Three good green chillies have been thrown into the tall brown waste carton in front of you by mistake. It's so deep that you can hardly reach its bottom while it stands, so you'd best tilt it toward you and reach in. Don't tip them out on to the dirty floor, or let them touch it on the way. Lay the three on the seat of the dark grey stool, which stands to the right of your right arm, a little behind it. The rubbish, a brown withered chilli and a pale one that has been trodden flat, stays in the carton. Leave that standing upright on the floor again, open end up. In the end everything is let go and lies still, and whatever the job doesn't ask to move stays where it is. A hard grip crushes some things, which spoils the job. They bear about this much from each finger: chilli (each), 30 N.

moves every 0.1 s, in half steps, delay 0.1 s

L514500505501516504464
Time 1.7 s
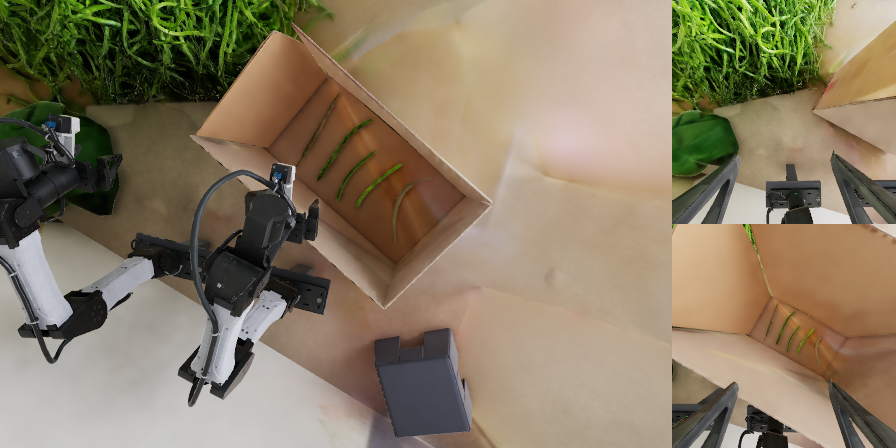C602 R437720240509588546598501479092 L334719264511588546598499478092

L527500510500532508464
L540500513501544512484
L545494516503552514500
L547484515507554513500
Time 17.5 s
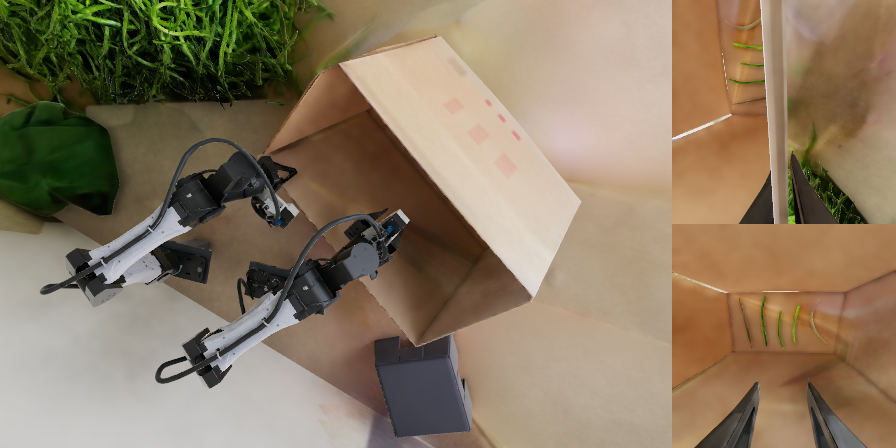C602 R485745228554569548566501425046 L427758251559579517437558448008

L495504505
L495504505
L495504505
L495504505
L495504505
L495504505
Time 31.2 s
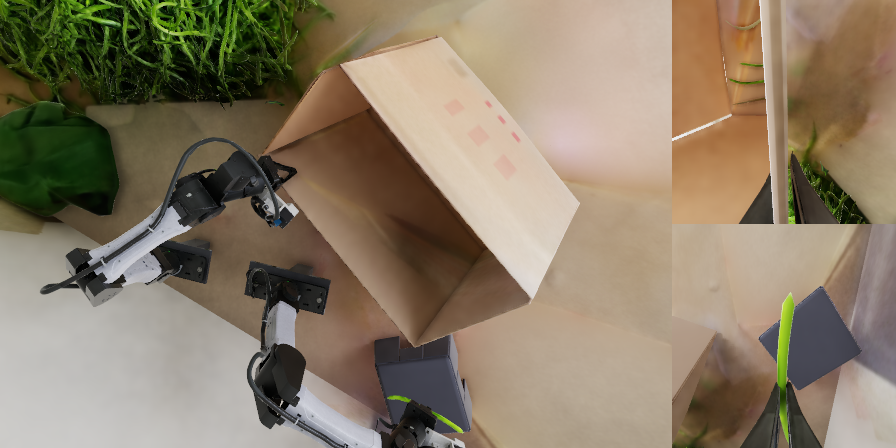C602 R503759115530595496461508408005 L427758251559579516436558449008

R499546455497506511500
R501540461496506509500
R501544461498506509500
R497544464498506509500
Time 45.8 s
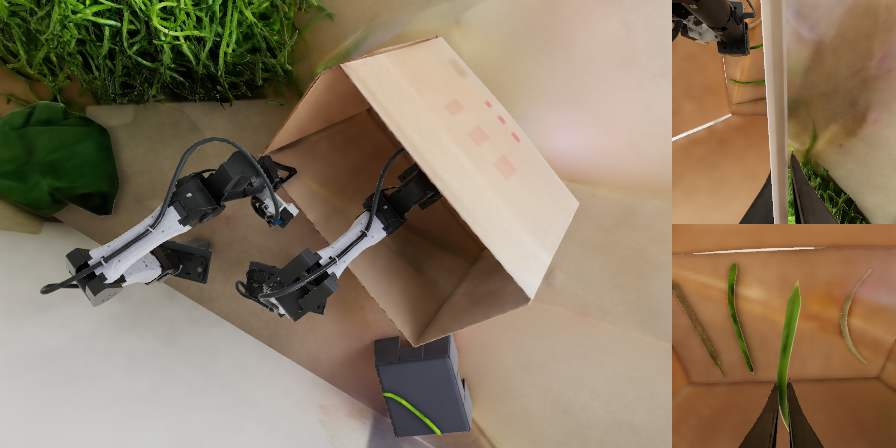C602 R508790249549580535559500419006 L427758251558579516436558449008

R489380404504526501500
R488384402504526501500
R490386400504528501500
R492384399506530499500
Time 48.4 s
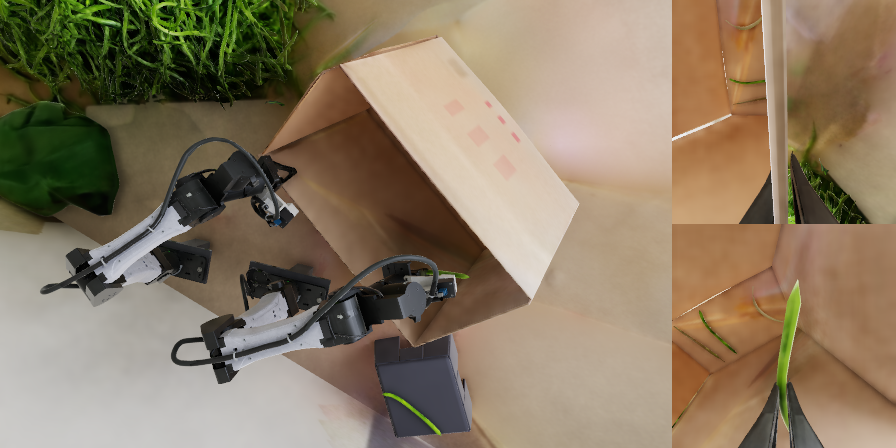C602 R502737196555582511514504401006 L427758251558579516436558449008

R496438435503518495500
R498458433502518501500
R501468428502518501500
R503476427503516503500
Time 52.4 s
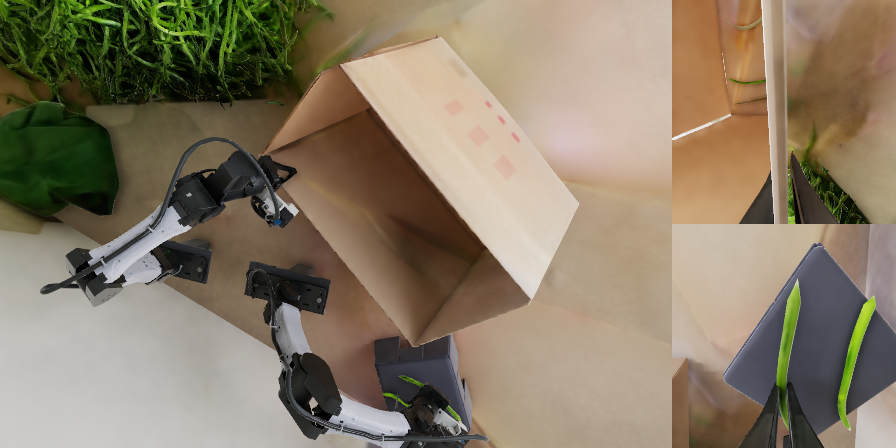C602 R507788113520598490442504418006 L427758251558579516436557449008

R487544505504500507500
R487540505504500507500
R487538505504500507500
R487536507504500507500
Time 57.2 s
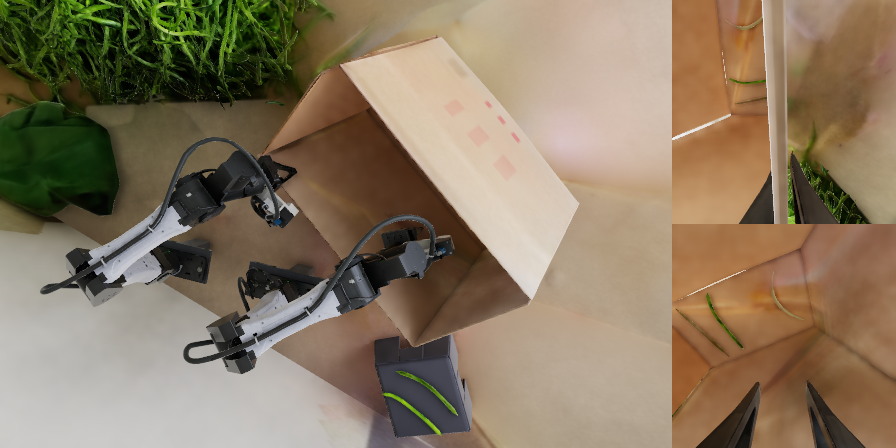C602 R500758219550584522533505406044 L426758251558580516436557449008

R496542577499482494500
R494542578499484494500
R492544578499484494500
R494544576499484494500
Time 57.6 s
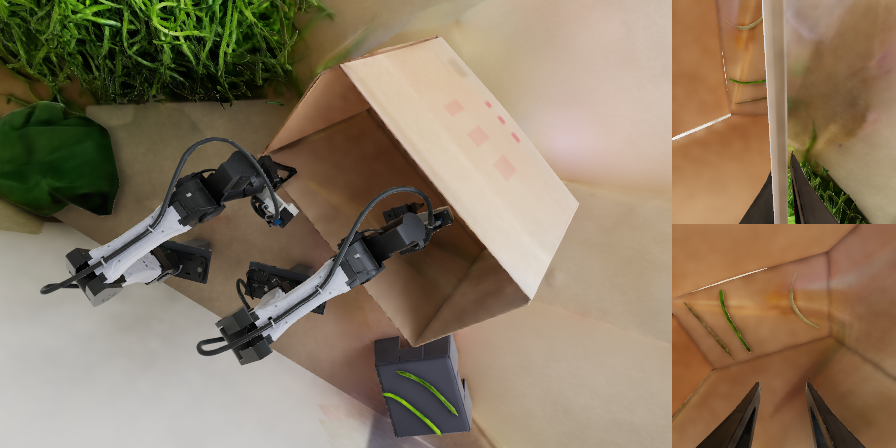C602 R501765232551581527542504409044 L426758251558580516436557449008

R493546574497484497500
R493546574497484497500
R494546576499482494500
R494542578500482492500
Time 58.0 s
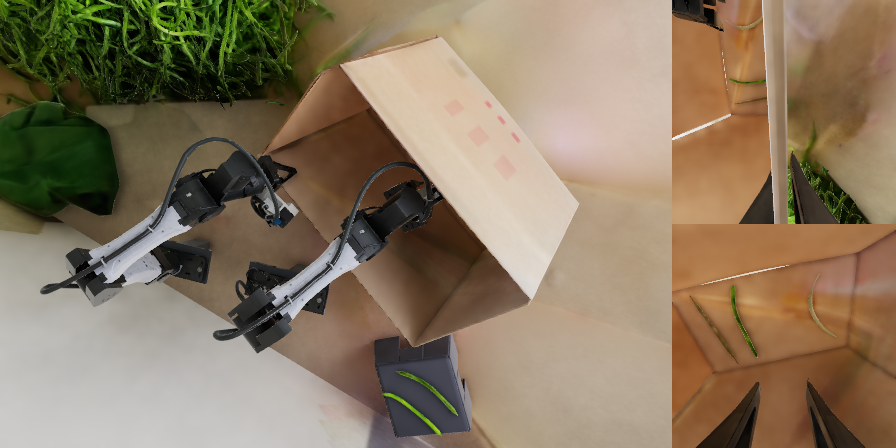C602 R502774243551580531549503413044 L426758251558580516436557449008

R494544576498482492500
R494548576496482493500
R496546575498482490500
R501542578500482490500
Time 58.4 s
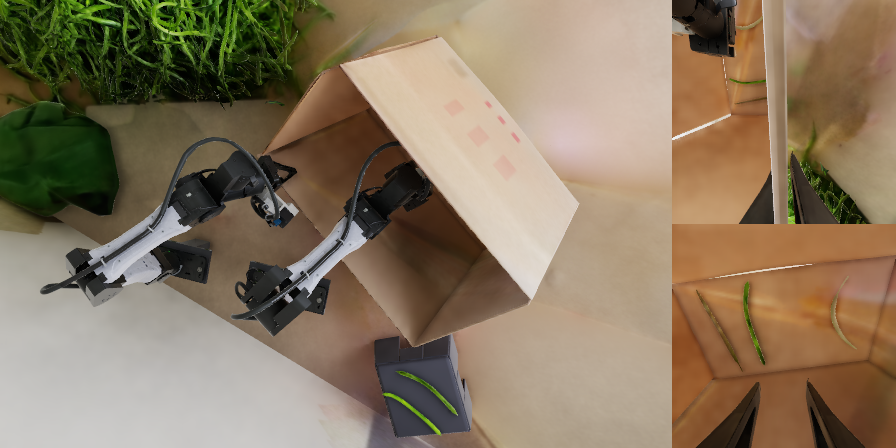C602 R501784254551578535556501417044 L426758251558580516436557449008

R504536582501482487500
R508532584501482487500
R513530585503484487500
R517530584503484487500
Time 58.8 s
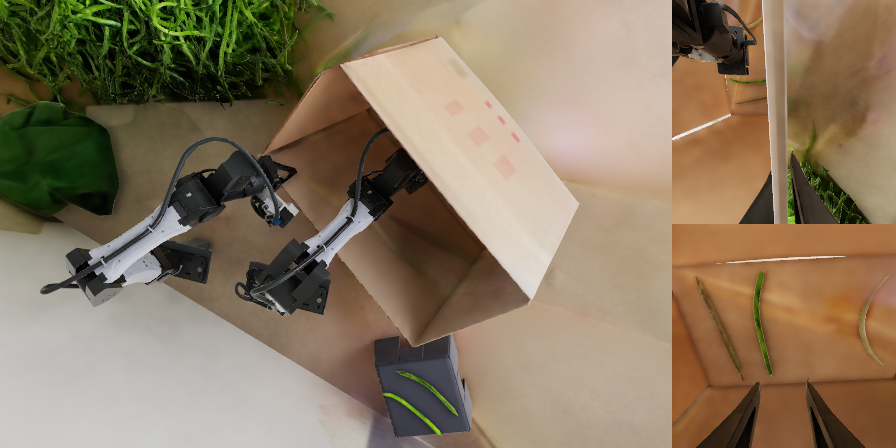C602 R502794264551577539561499421044 L426758251558580516436557449008

R516532583503484487500
R517538578503486487500
R519540578503486489500
R520538571502488491500
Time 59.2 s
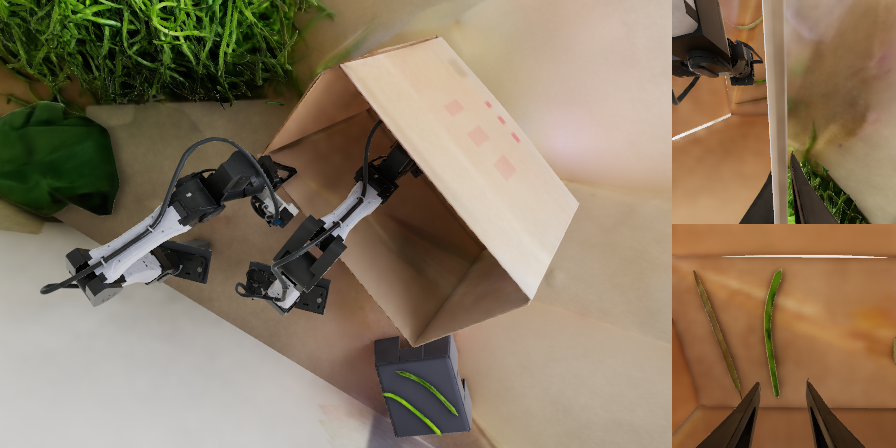C602 R505805274552574542565497424044 L426758251558580516436557449008

R514520556502490491500
R514510550502492491500
R518506547504492493500
R520508547504494493500
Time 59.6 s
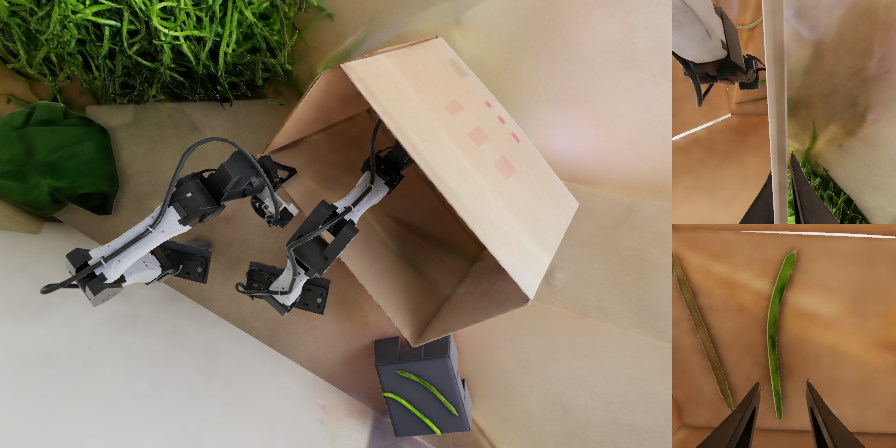C602 R507812278552574543567496426044 L426758251558580516436557449008

R514510540502494493500
R513504536503494495500
R511498536505494495500
R513494536504494493500
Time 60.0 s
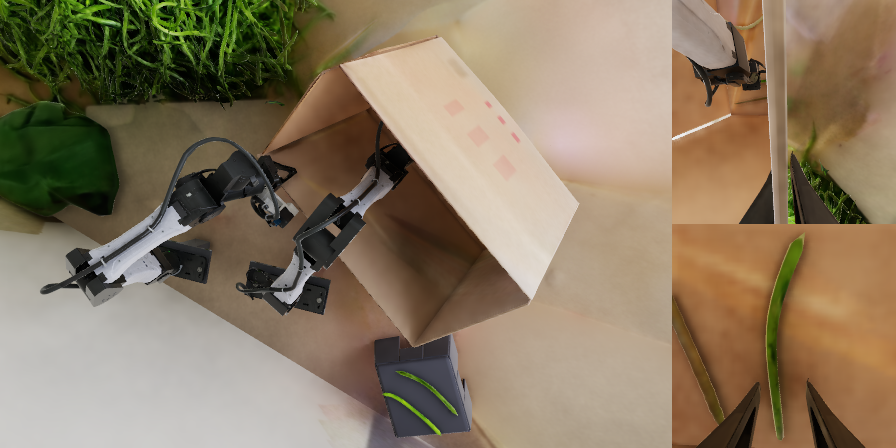C602 R509816280552574543567496426044 L426758251558580516436557449008

R511494534505494495500
R510496533503494495500
R510496533503494495500
R510492531503494495500
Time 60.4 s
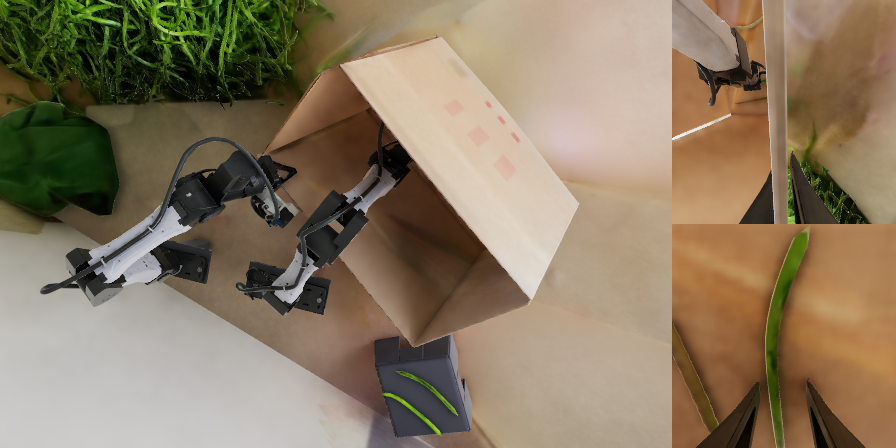C602 R510818282552573543567495426044 L426758251558580516436557449008

R507488527503494495500
R506488525503494495500
R506490525503496495500
R506490525503496495500
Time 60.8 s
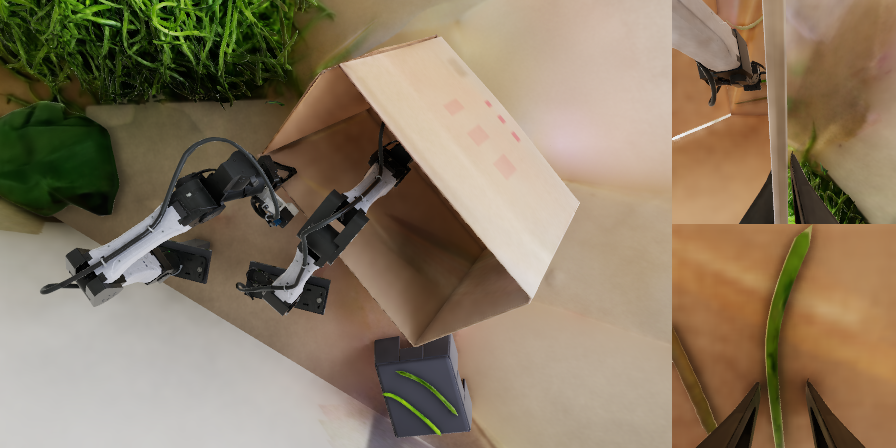C602 R510818282552573543568495427044 L427758251558579516436557449008

R506490525503496495500
R505490521
R504492517
R504492517
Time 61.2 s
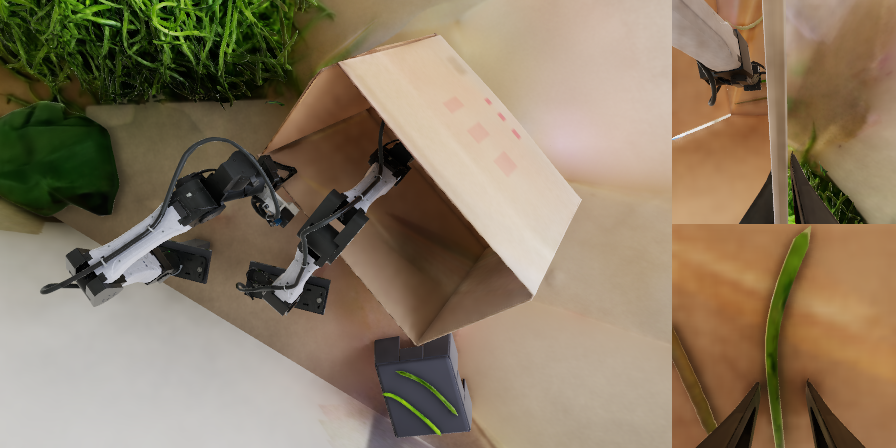C602 R511818283552573544568494427045 L427758251559579517437558447008

R504492517
R504492517
R504492517
R504492517
R504492517
R504492517
R504492517
R504492517
R504492517503498497462
R504492517503498497462
R502496510501500498483
hold
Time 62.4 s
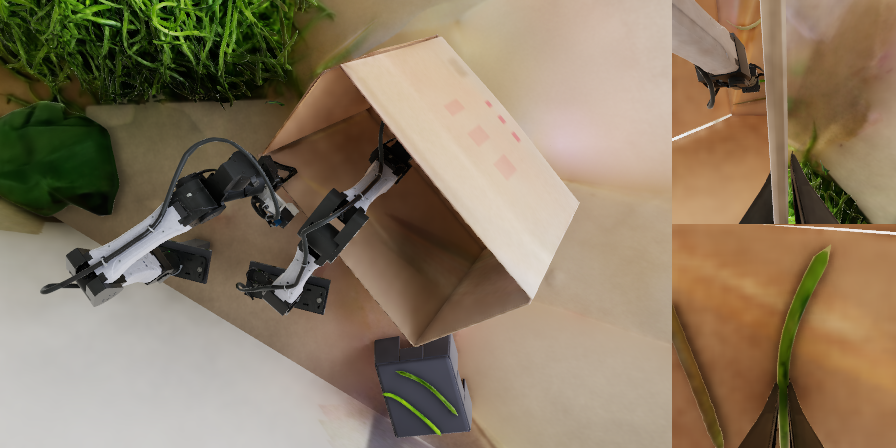C602 R511817285553572545569495428006 L427758251559579517436558449008

hold
hold
R481464482
R461426460500502502500
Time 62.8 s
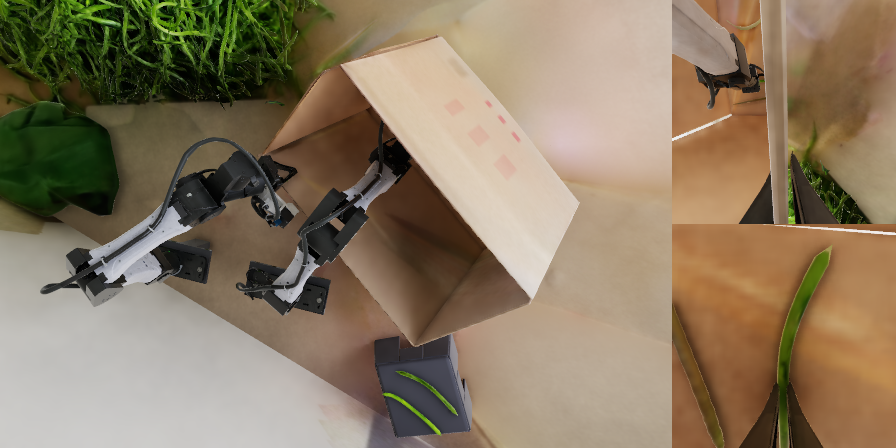C602 R511817285553572545569494428006 L427758251559579517436558449008

R448394432499506506500
R454354429505508503500
R468338428511512501500
R473352414511516503500
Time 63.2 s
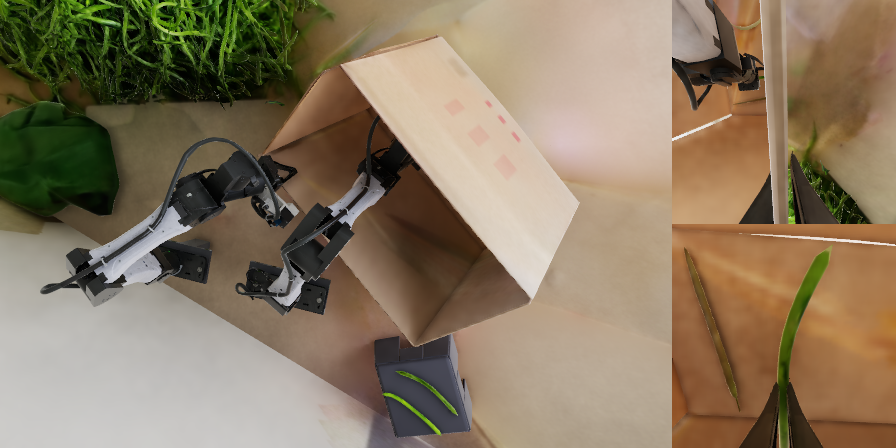C602 R503801275552574542568495426006 L427758251559579517436558449008

R476372403510518506500
R484382393508520506500
R487384390508522506500
R486382392512520505500
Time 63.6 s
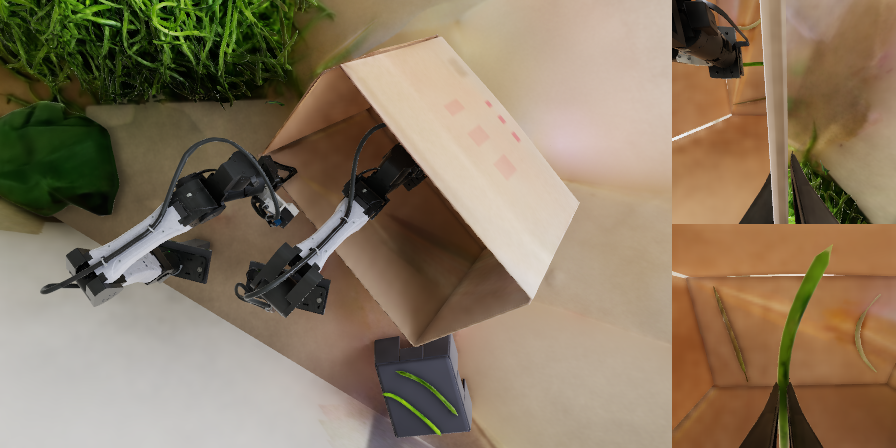C602 R501782260554575539560498420006 L427758251559579517436558449008

R486384392512520505500
R485390390512520505500
R483396391512520505500
R481400391514520505500
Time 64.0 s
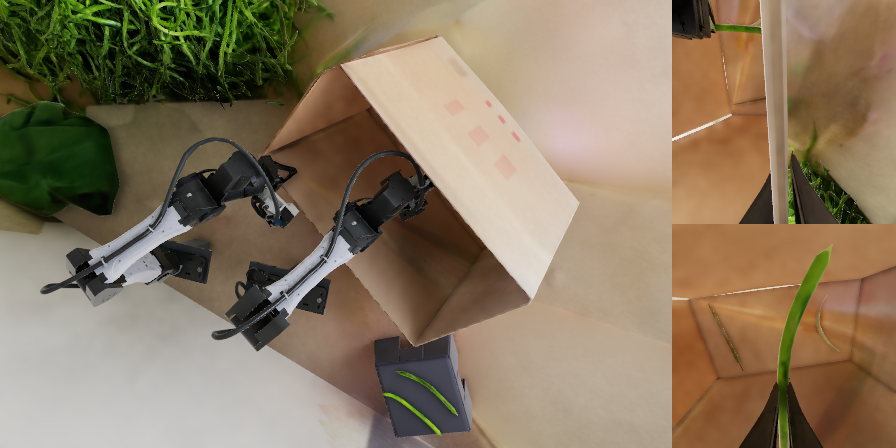C602 R501764243557575533550500413006 L427758251559579517436558449008

R484400393514520505500
R485396397515520502500
R491418436516514498500
R493440473515506494500
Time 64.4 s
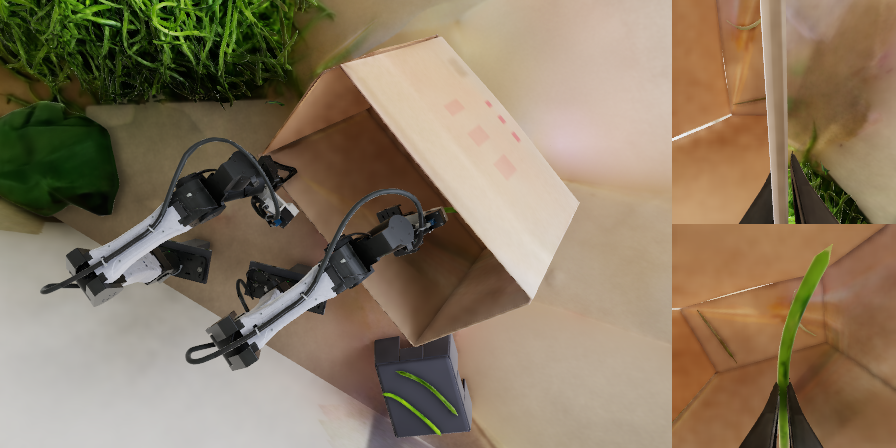C602 R501751226559576528539503408006 L427758251559579517436558449008

R488468493510500500500
R486482495509498502500
R488480495508500500500
R488480495508500500500
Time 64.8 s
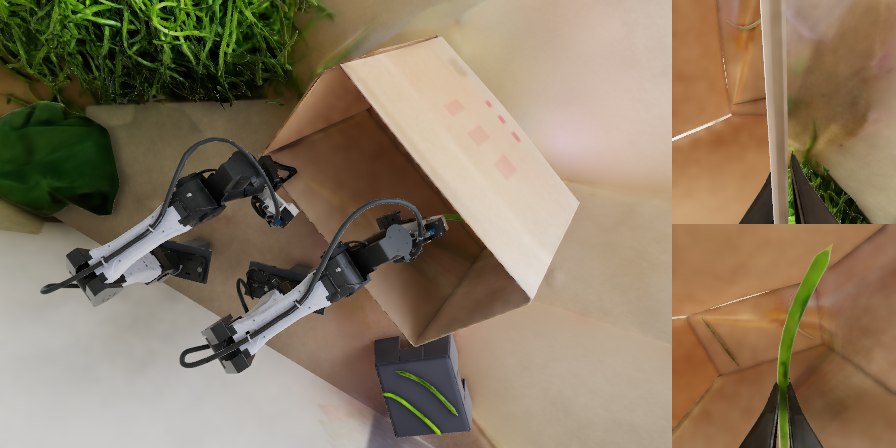C602 R500750226559575529539505408006 L427758251558579517436558449008

R490480494506500499500
R493486496
R496496499
hold
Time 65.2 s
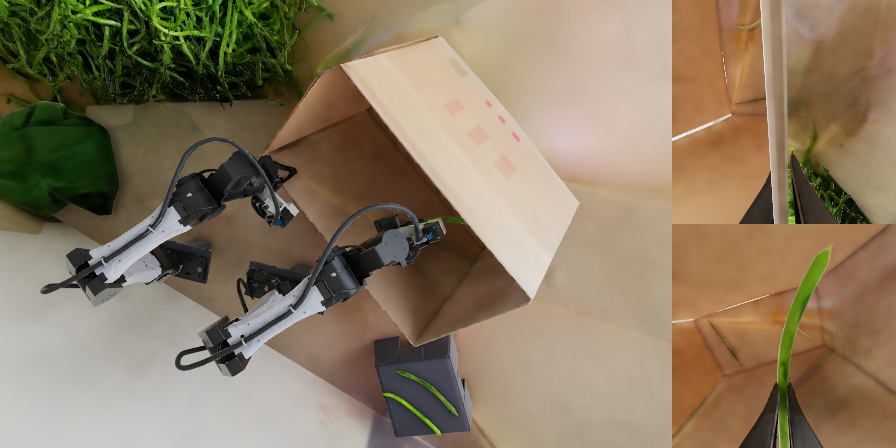C602 R499747226560573531539507408006 L427758251558579517436558449008

R498504499
R498504499
R500504498
hold
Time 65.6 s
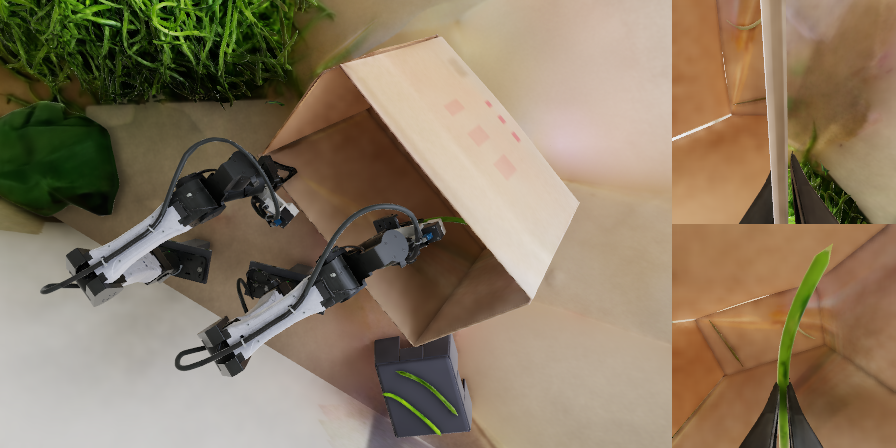C602 R499747226560574531539507408006 L427758251558579517436558449008

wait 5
R501480479500506502500 L502488500
R502460458503510503500 L502476501498500499493
R508432449506514499500 L504464501
R515426469508510492500 L505464503
R511424470509510494500 L509460502
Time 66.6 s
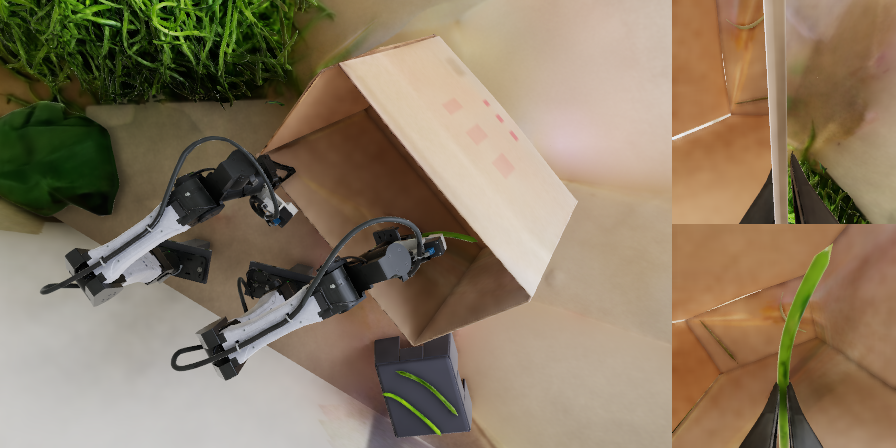C602 R499742217560576526532508406006 L425757252557581516436556447008

R508432459506510499500 L513456501501504494493
R510426448508514498500 L517450502501504494493
R511436469507510494500 L521452501502506491493
R508438467507510494500 L525458500504508491493
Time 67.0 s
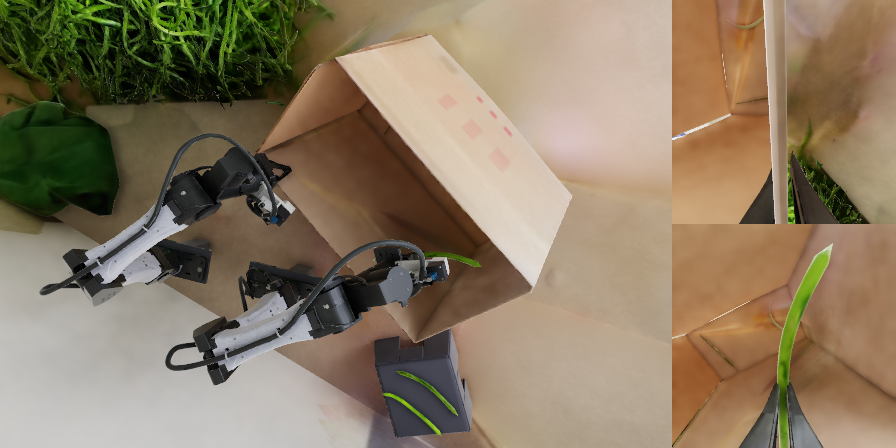C602 R500734209561576523524510403006 L424755252554582516436553445008

R504442456506510499500 L528460497503510489493
R507440445504514499500 L529460499503510489493
R508440440503514497500 L529460499505510488493
R507448436503514497500 L530462497505510488493
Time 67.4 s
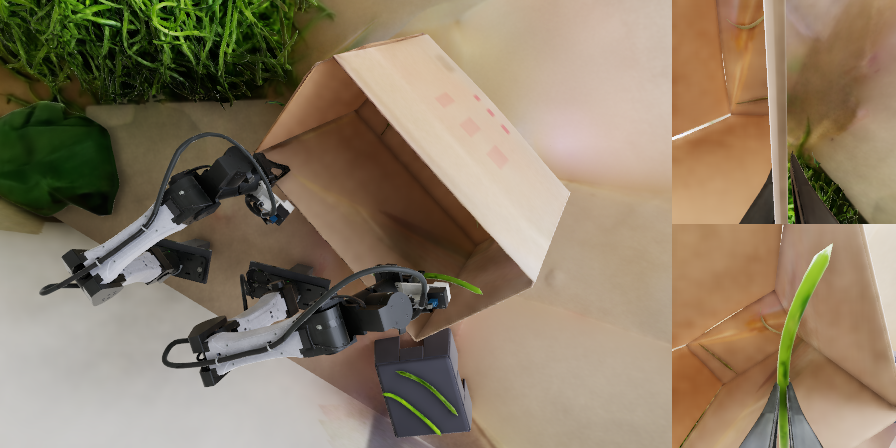C602 R500727199561577518515511402006 L423755252554583516436553444008

R506458439502512500500 L528464497505510488493
R507468435500510502500 L528464495505510488493
R508478430499510504500 L523468494503508489493
R510488434499510504500 L520472491501506489493
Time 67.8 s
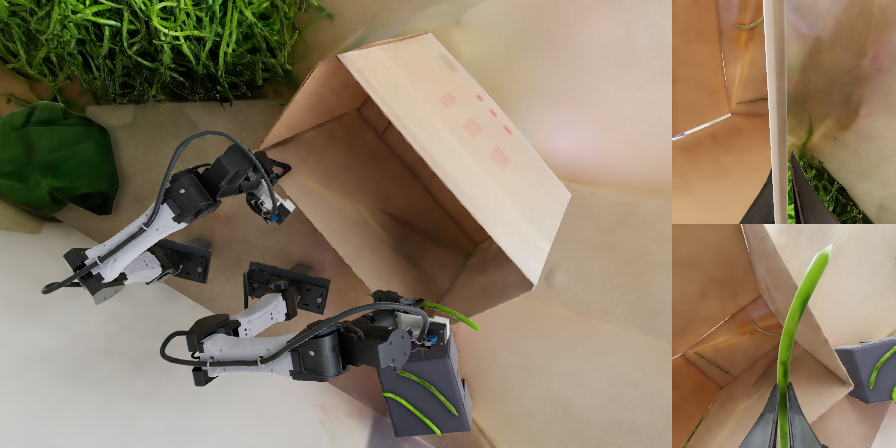C602 R499721186561578512503513401006 L425754253554582517435554447008

R513502435498510507500 L518476489500504490493
R514510431498508509500 L517482486496504491493
R514514433498508509500 L515484486496504491493
R514518433499508511500 L514484488496504491493
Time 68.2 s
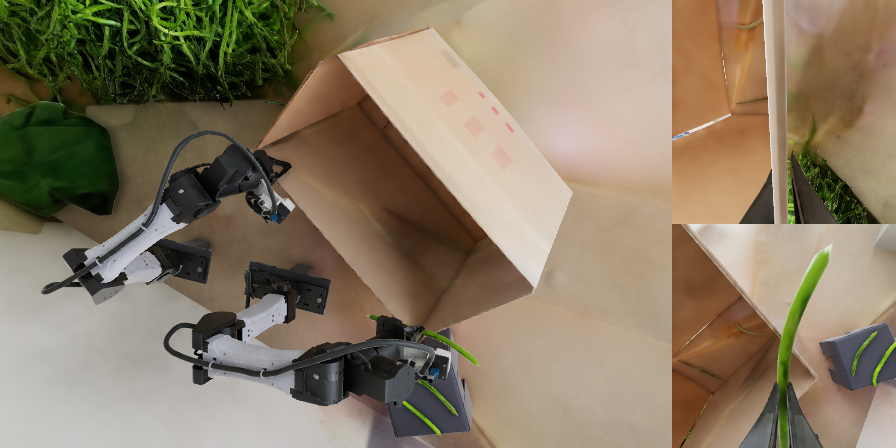C602 R500723172558581505493512401006 L425753254555582518435555448008

R512522433499506511500 L511486487494504491493
R513522435498506509500 L511488487494504491493
R513528435499506511500 L509490485494504493493
R512532433499506511500 L507492486495504495493
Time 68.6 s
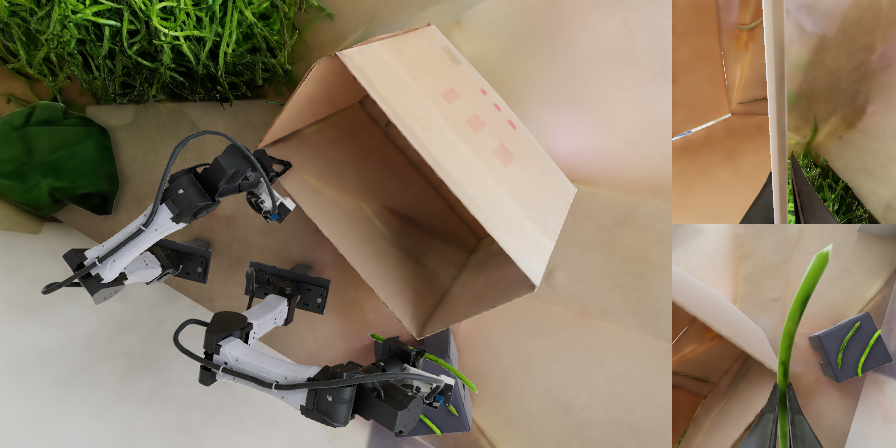C602 R500727160553585500484511402006 L426752254556581518436556447008

R513534435499506511500 L505494488497504497493
R513536435499504511500 L497484486496502499493
R515540435499504511500 L488476486497502503493
R515540437499504511500 L482470486497500505493
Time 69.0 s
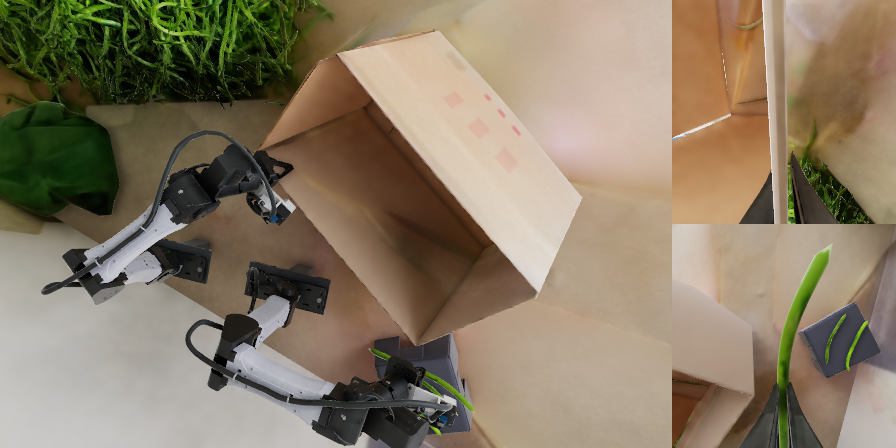C602 R500734148546588497476509403006 L426751252557581515436555446008

R515542437498504509500 L468464479494498508493
R517544434498504509500 L454454472492496510493
R517544436498504509500 L447450470492496510493
R515552437500504508500 L444444473493496512493
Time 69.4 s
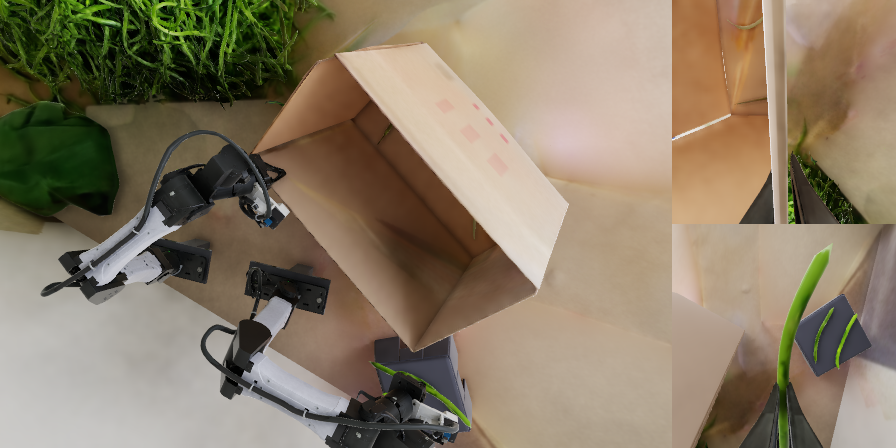C602 R500741138540591495470508405006 L421747248550586509433545441008

R517552434498504507500 L441436477493496512493
R513552437498504509500 L446436480494496510493
R510562440499504511500 L446446489494496510493
R509568438499504511500 L439458494491496513493
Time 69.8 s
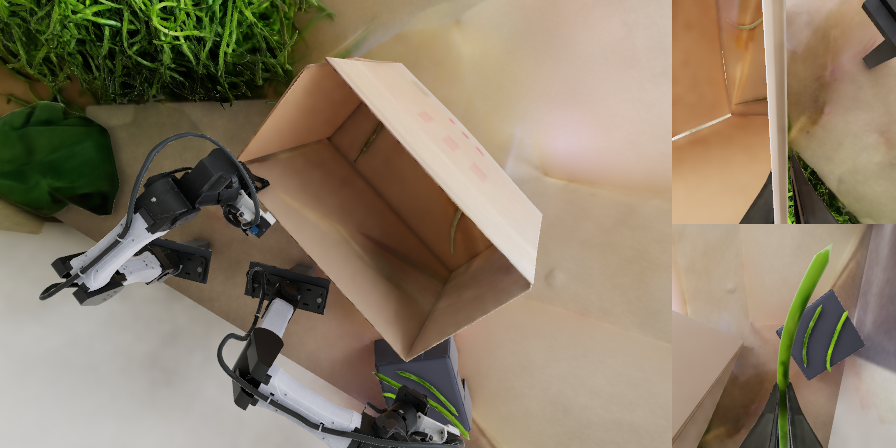C602 R501749128537593493465507407006 L414739244543590504431536437008

R506566439499504511500 L438470499489496515493
R500576442499504513500 L439488503486498518493
R501582444499504513500 L444504506484500520493
R498584449499504515500 L450518508481502521493
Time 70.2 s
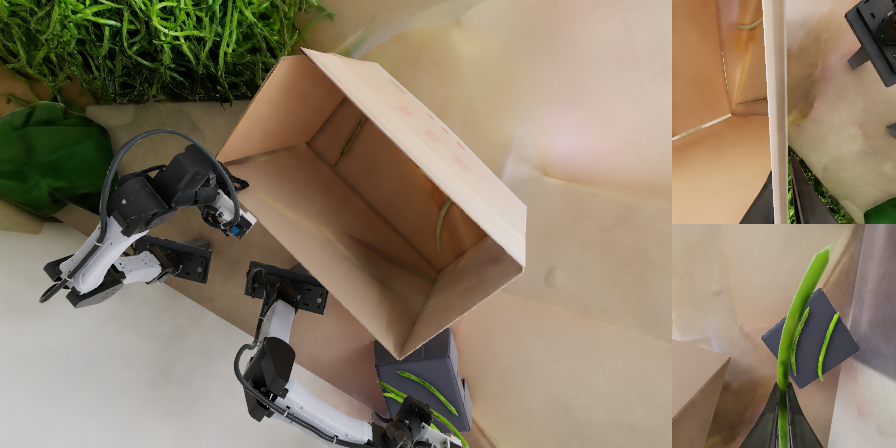C602 R503757118535593491461506408006 L405730244539592503434530431008

R495592454502504516500 L454536507481506521493
R493598454501502514500 L451546502479506522493
R492596459501502514500 L450548496479510522493
R489602466501502514500 L448546488480512519493
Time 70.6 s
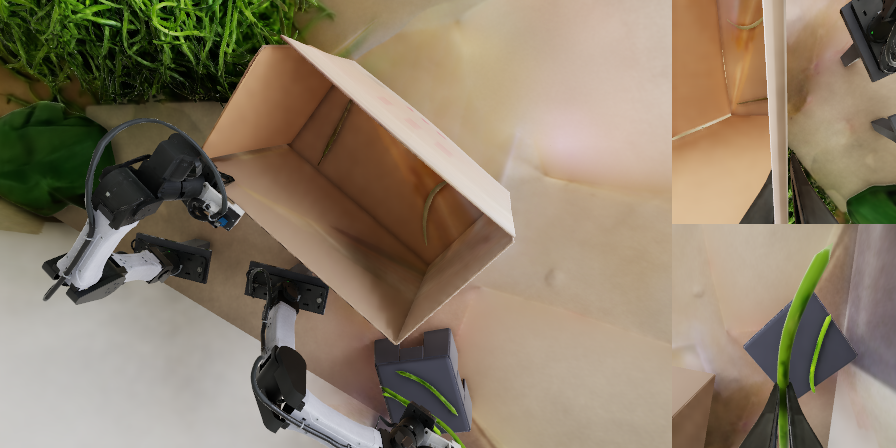C602 R503768110531594490458505410006 L398730246533594500437523426008

R491602471501502514500 L449546486483512514493
R488600478501500514500 L452546481482512513493
R488580484501500512500 L456546474482512513493
R488570493500498510500 L457542467482514513493
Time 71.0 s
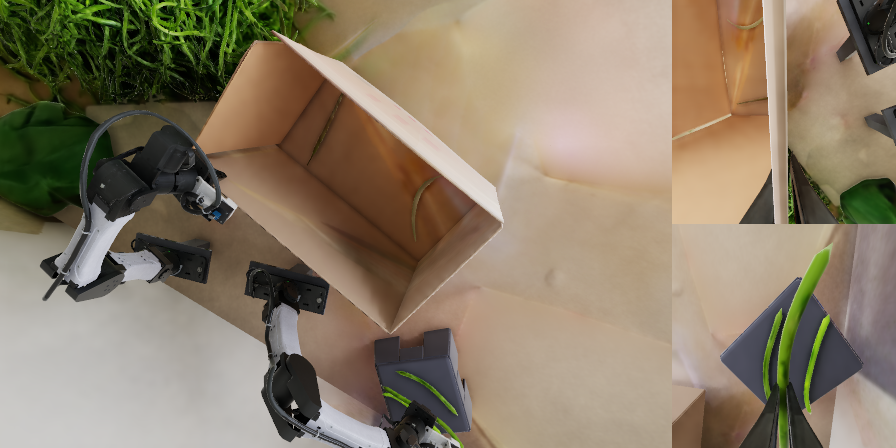C602 R502779106529595490456504410006 L394732249531595499437520425008

R491564498500498508500 L460536464482514513493
R492566500502498510500 L462534464484516510493
R488566503502498510500 L464532464484514510493
R490560502502498510500 L464534464482514511493
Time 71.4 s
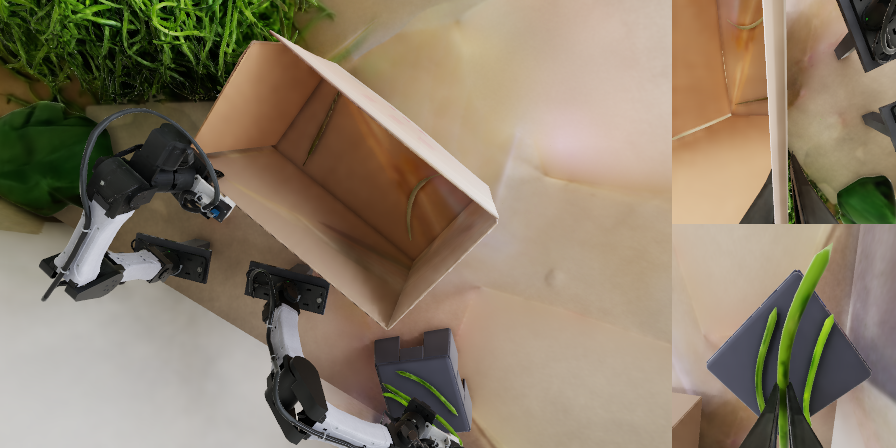C602 R503785105529595489456503410006 L393732249530595499437519425008

R488554503502498510500 L467534465482514511493
R490550500502498508500 L467536465482514511493
R490550502502498508500 L466536463482514511493
R488552503502498508500 L466536463482514511493
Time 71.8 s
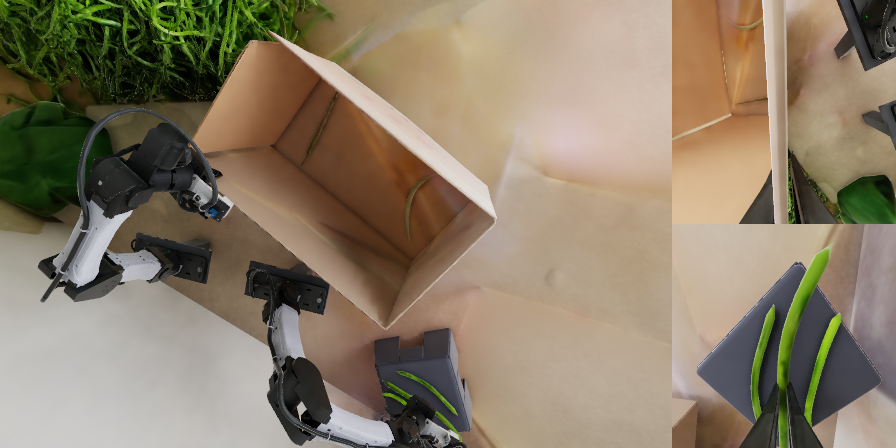C602 R503788105529595489456503410006 L392732249530595499437519425008

R488550503502498508500 L466536463482514511493
R488544503502498510500 L469534464482512511493
R488538503502498510500 L471534464482512511493
R490532502502498508500 L471532464482512511493
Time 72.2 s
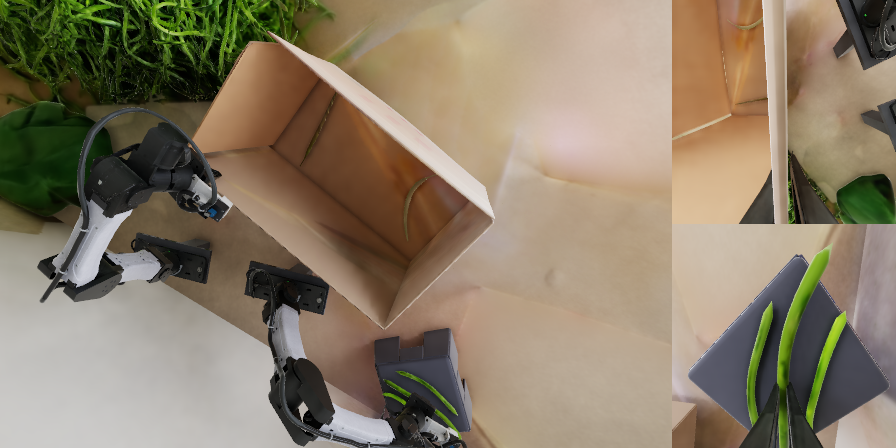C602 R502790105528595490456503410006 L392733249530595499437519425008

R490530502502498508500 L471534464482512511493
R490530502502498508500 L471532464482512511493
R490530502502498508500 L475530465484512510493
R492526502501500506500 L485526471485512508493
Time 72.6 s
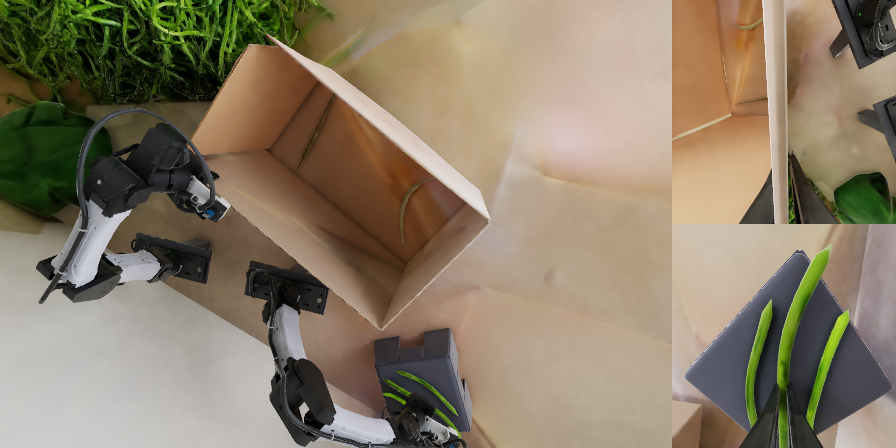C602 R502792105527596490456503410006 L389734247527596495435514425008

R494516501 L496518483490510502493
R498508500 L502508491496506499493
L507502496497502497493
L507500496495500495493
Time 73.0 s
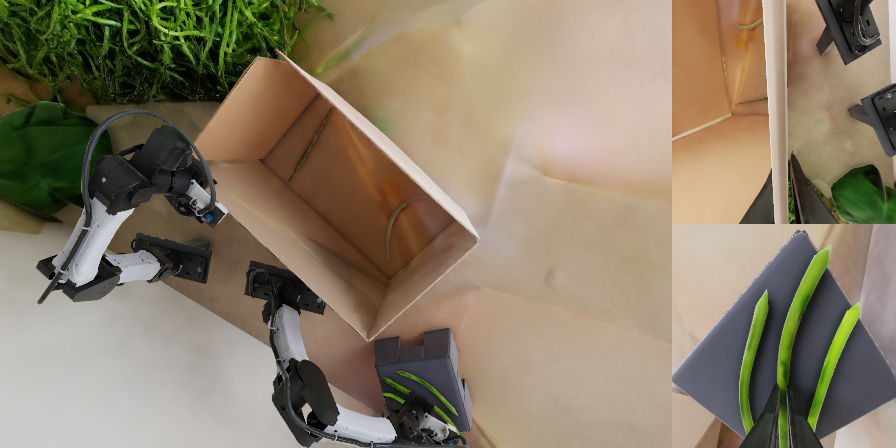C602 R501794105526596490456503410006 L387736245524597491431510428008

L507500496495498495493
L507500494495498497493
L507500494495500497493
L507500494495500497493
L507500494495500495493
L507500494495500495493
L507500494495500495493
L507500494495500497493
R500498500500500500530 L512506507
R500498500500500500530 L515512521494500499493
R498486500500500500514 L520518530
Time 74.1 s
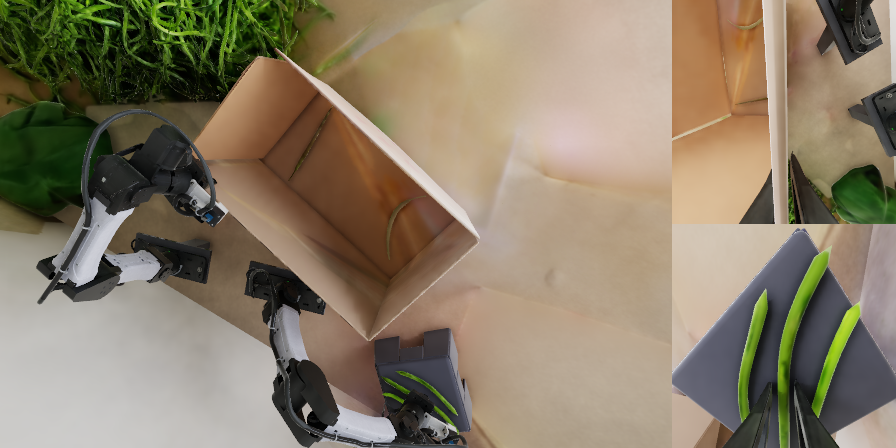C602 R501794105526596491456503410035 L387737245524597492432510428008

R494472501 L524524539
R491442504 L526522539496502501493
R488414503 L528516536
R499412494495500495500 L526506529
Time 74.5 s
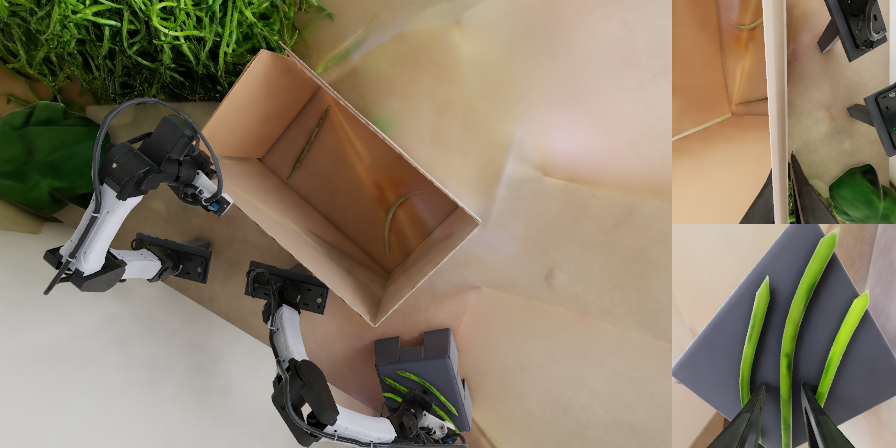C602 R497794109519598496456505410035 L388741250520597489433505426008

R512386481488500486500 L526502522
R510382481488500486500 L526504522499504496493
R506384484488500486500 L526506522
R511400485488500486500 L523506519
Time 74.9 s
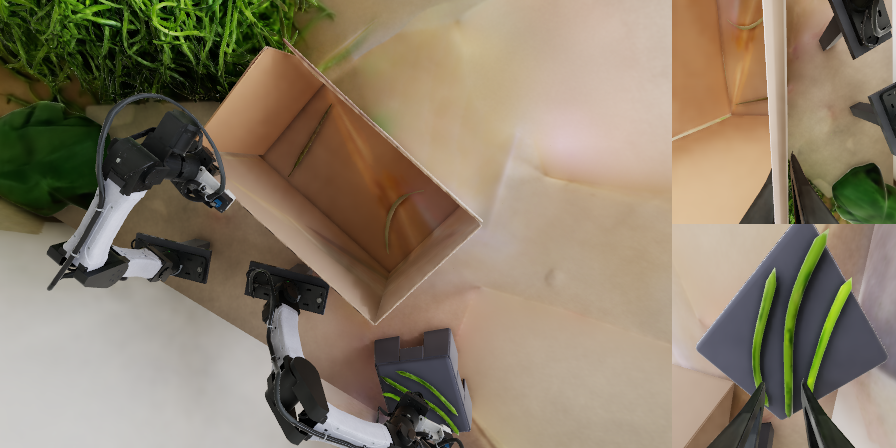C602 R496783108520598495456504410035 L389741251521597489431507428008

R507410488489498488500 L520508516
R505418488491500490500 L520510516498498499493
R505420488491500490500 L520510516
R507420488489500488500 L520510516
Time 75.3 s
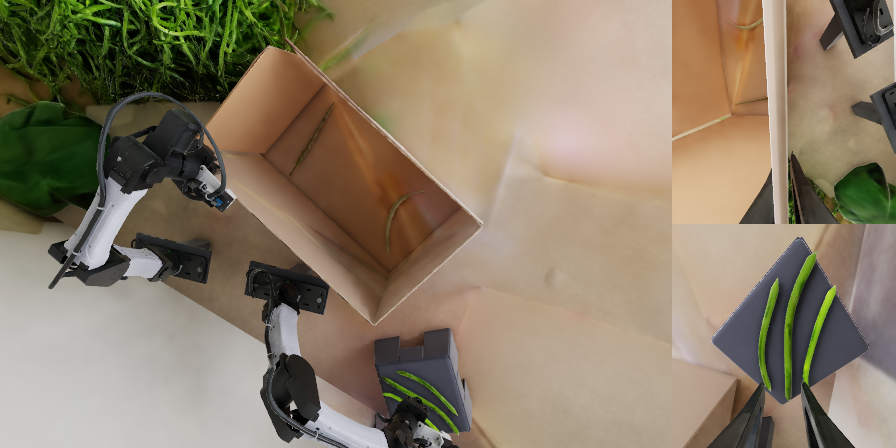C602 R496778109520598495456504410035 L389741251521597489431507428008

R507424488489500488500 L520512516
R506426490491500488500 L521512518
R505428488491500490500 L517512512
R506428490491500490500 L515510509496496501493
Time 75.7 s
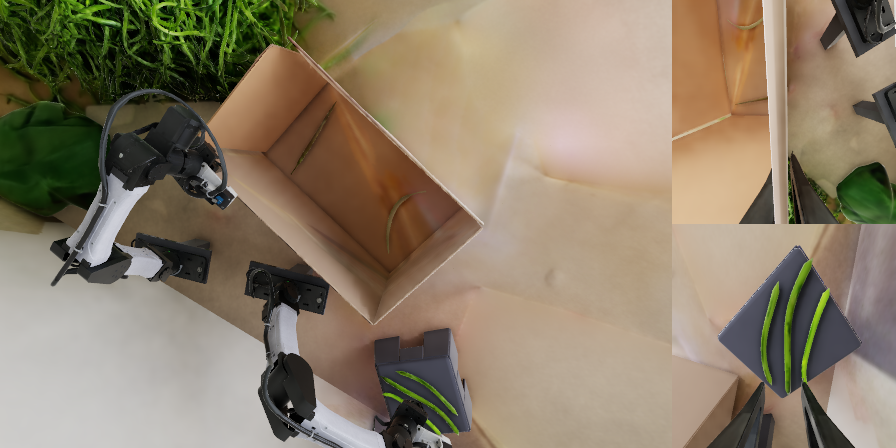C602 R495774109520598495456504410035 L390742253521597488430507429008

R507430488489498488500 L512508507
R508436490489498488500 L512508507
R506440490491500490500 L511508503498494500493
R506444490491500490500 L509508504498494500493
